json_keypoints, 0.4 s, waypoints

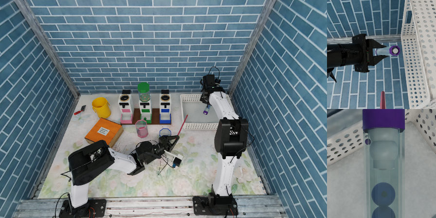R 525 -358 159, 51 -35 -78, -53 -85 3, 25. L 278 -134 157, 56 -83 1, 4 1 -100, 7. Camera -120 -62 867, 64 -1 -77, -1 -100 0
{"right": {"points": [463.8, -316.5, 252.9, 537.3, -339.3, 158.2, 513.6, -377.6, 159.7]}, "left": {"points": [210.6, -35.0, 155.8, 278.4, -134.2, 143.8, 277.4, -134.5, 170.4]}}

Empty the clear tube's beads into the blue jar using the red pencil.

{"right": {"points": [467.5, -320.3, 265.6, 539.9, -353.9, 174.8, 523.4, -378.4, 175.5]}, "left": {"points": [219.2, -88.8, 126.0, 281.7, -191.7, 128.2, 279.6, -190.6, 148.0]}}
